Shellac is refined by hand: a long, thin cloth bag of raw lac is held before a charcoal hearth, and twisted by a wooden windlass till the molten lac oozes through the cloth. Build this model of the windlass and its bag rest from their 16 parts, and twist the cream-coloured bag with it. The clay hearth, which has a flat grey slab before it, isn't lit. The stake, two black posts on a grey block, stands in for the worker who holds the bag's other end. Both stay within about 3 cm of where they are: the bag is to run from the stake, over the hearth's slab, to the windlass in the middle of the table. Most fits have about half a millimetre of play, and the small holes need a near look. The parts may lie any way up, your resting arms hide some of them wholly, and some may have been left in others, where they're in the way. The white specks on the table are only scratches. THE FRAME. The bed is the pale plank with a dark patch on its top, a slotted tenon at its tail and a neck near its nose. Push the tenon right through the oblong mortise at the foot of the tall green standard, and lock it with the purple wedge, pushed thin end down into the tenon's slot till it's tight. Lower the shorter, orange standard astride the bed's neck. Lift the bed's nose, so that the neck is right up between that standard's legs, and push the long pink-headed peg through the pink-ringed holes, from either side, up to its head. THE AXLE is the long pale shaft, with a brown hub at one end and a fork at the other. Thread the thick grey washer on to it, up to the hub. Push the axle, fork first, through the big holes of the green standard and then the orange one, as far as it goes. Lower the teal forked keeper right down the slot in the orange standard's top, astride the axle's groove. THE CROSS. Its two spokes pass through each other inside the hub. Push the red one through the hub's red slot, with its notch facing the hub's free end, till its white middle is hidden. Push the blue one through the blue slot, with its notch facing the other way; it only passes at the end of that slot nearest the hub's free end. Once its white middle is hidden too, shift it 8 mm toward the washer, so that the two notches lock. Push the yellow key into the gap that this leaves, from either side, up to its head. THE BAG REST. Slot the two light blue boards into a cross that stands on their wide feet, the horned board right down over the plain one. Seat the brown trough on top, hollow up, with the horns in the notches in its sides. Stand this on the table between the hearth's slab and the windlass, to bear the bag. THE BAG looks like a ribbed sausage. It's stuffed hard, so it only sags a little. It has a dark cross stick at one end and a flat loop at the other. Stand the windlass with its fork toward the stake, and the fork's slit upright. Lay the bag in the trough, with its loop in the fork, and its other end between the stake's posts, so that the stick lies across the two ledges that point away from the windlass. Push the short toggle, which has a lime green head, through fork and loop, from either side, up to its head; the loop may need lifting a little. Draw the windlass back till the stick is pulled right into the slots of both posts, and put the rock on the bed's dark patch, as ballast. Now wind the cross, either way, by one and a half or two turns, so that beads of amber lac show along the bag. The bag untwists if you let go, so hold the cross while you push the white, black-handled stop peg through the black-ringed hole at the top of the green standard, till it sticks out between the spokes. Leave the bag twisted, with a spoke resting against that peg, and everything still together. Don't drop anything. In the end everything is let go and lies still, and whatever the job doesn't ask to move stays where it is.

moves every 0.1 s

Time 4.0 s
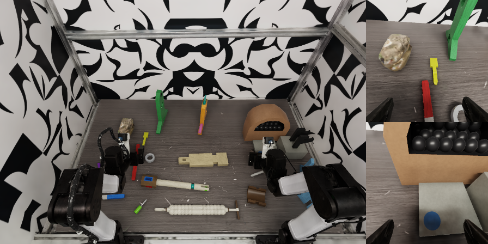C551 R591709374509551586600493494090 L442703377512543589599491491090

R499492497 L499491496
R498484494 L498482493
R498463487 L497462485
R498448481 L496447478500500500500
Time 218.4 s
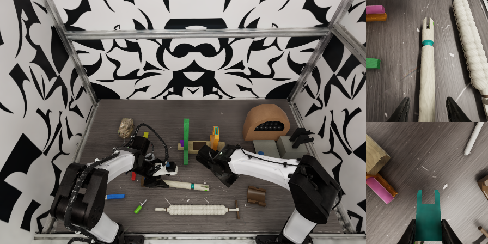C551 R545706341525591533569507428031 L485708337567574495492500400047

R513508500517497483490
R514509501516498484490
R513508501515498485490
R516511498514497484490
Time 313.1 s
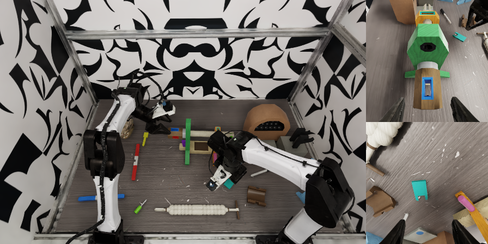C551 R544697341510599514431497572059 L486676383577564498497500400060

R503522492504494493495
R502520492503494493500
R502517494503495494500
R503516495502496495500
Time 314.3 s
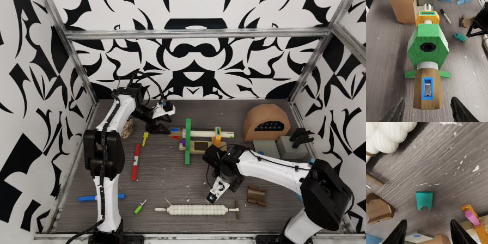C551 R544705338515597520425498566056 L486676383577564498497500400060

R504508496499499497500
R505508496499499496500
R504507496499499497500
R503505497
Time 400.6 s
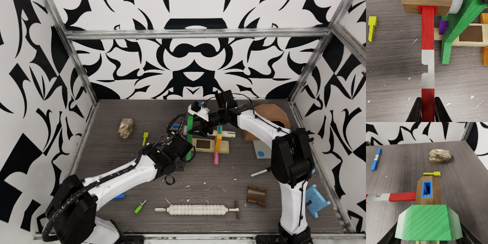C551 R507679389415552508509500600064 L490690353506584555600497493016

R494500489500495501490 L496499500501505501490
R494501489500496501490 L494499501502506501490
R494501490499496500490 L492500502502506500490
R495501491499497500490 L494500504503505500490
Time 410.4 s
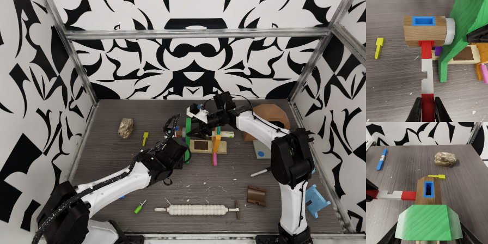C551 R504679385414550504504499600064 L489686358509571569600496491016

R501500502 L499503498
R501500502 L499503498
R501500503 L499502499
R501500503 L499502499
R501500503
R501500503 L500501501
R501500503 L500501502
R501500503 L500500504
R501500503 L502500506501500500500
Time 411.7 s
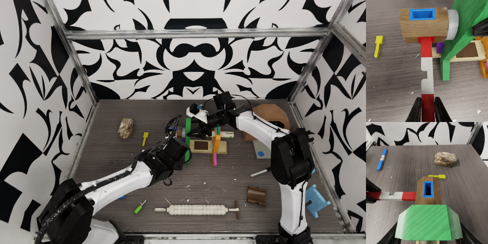C551 R504679385414550504504499600064 L489689358507574567599499490016

R501500502 L503491518504498499500
R501499502 L504488521505498498500
L504485523506498497500
L505482526507498496500
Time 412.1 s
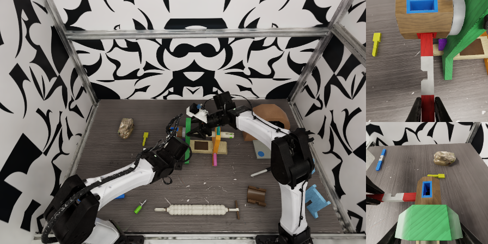C551 R505679386414551505506500600064 L488692359507576564599501489016

L506480528508498496500
L507478531509497496500
L507476533511497495500
L507473536512497495500
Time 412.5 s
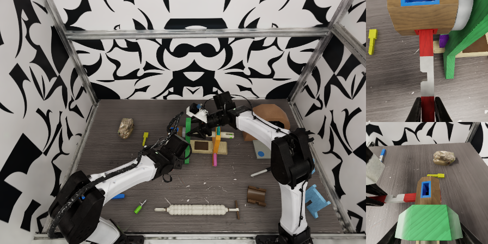C551 R505679386414551505506500600064 L488694359507580560599501488016

L507470535514496494500
L508468537515496494500
L508466540516495494500
L508464540517495494500
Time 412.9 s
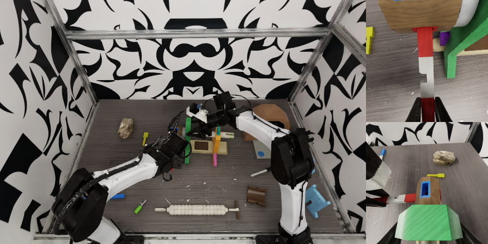C551 R505679386414551505506500600064 L488696360506582557599502486016

L508462543517495493500
L508461545518495493500
L508460546519494492500
L508459545520494492500
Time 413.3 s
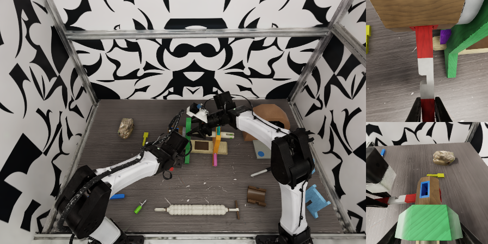C551 R505679386414551505507500600064 L489697361506583555599502485016

L508458544521494492500
L508457544522493492500
L508457544522493493500
L507457544522493493500
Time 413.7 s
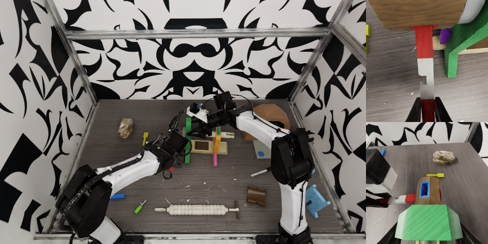C551 R505679386414551506507500600064 L489698361506584554599502485016

L508457543522493492500
L507457542522493492500
L507457542522493492500
L507457542522493492500
L507457542522493492500
L507457542522493492500
L507457542522493492500
L507457542522493492500
L500500500500500500500
hold
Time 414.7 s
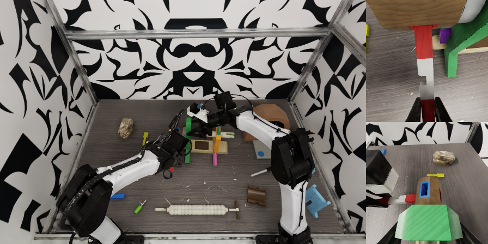C551 R505679386414551505505499600064 L489698361507584553599502485017

L500499502
L499498503
L499497504
L499497504
L500497503503498500509
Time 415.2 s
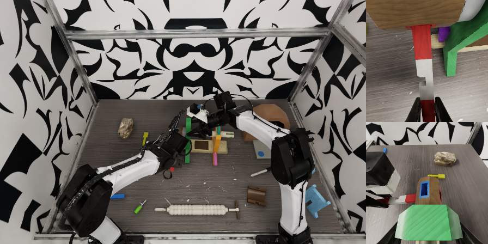C551 R505679386414551504504498600064 L489698360507585553599501485017

L501496502503498499500
L501496502503495498500
L502495502504493497500
L501493501505492497500
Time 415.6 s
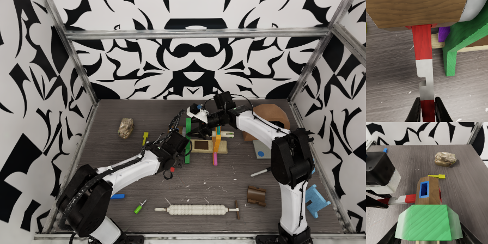C551 R505679385414550504503498600064 L489698360508585553599500486017

R501502501 L500490501507492497500
R501502501498502499490 L499487502509493497500
R501502502498502499490 L498484502511494497500
R501502502498503499490 L498481501512495497500
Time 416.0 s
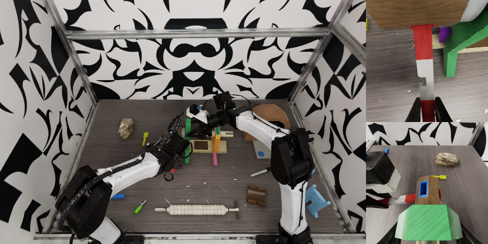C551 R504679385414550503502498600064 L489698359506584554599500489017

R502502503498503499490 L499478502512496497500
R503502505498503499490 L501475504513496497500
R504501506498504499490 L502473505514497497500
R504501507499504499490 L502471506515497497500
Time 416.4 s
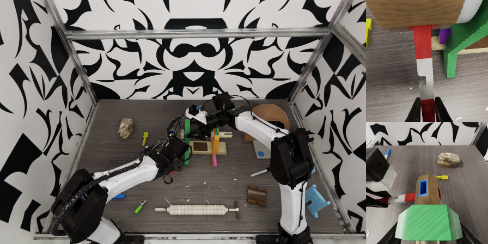C551 R503679384414550502502500600064 L488697357506582557599500490017

R504501507499504499490 L502469507516496496500
R504500508500503499490 L502468508517496496500
R504500507 L502468509517496496500
R503500506 L502467509517496496500
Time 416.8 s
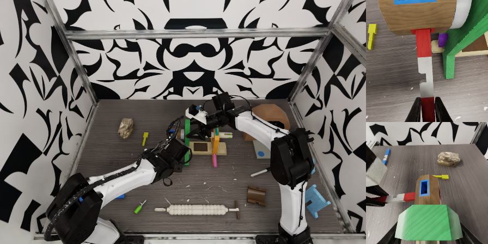C551 R504679384414551502502500600064 L488695356506579561599500490017

R502499505 L502467510517496496500
R502500505 L502470510516496496500
R502500505 L502472510514496496500
R502500505 L503474511513497496500
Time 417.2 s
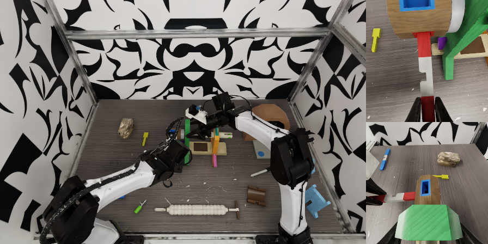C551 R504679384414551502503500600064 L488693356506577564599501490017

R501499504 L503475511512497495500
R501499504 L503475510512497495500
R501499503 L503476509512497495500
R501500503 L503478509510497496500
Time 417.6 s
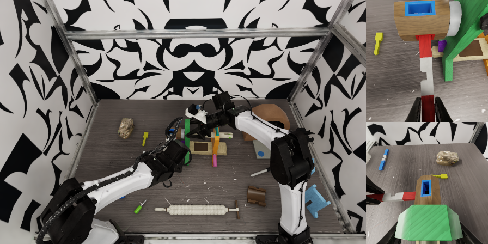C551 R504679384414551503504501600064 L488691357506574567600501490017

R501500502 L503483509508497496500
L503489508506498497500
L502493505503498497500
L502497503
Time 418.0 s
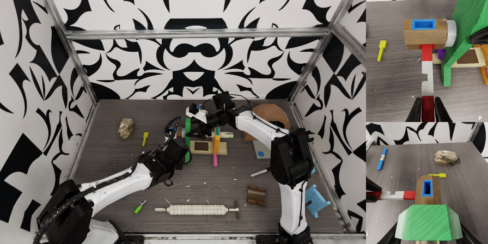C551 R504679385414552504505501600064 L489687359506569572600499492016

hold
hold
hold
hold
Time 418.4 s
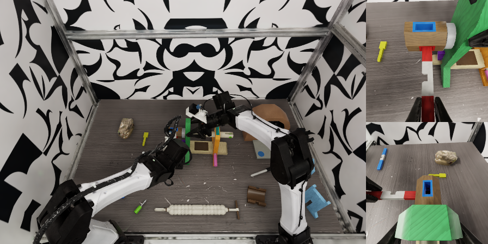C551 R504679385414552504505500600064 L489687359507568573600498493016

hold
hold
L501502498
L500503498
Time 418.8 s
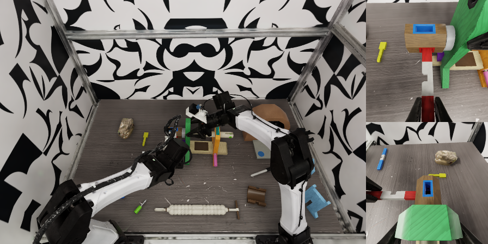C551 R504679385414552504505500600064 L489686360507568573600497493016

L500504498
L500504498
L501502500497499502500
L502500502496497503500
L500501505496497503500
L496503505497499503500
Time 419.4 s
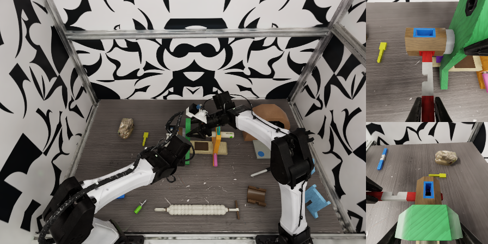C551 R504679385414551504505500600064 L490685361505570572600498495016

L493505504498501502500
L494505505499502502500
L496505506
L498505506499499502500
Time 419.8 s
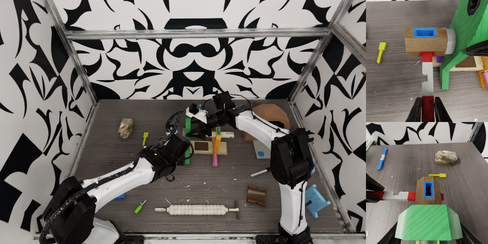C551 R504679385414551504505500600064 L490685361506571571600498493016

L499504508
L499504509500496501500
L497504508500498501500
L496504507500500501500
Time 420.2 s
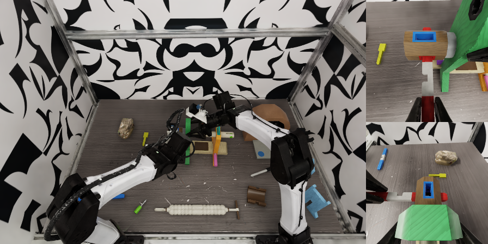C551 R504679385414551504504500600064 L490685363505571571600499494016

L495503508
L496503508500502501500
L497503509
L498503510501499502500
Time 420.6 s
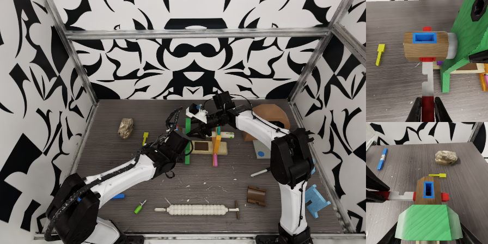C551 R504679385414551504504500600064 L490685364506571570600498493016

L498502509
L498502508
L497502506
L497502505
L497502505
